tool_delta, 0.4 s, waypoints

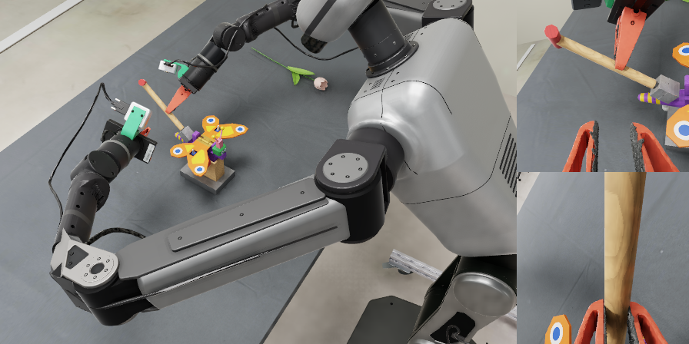R -217 811 945, -65 53 -55, -14 63 76, 13. L -258 744 804, 14 38 92, 89 35 -28, 18. Camera 983, 0 74 67, 100 0 0

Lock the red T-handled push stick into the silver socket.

R500497500480499502487 L500500500500500500501
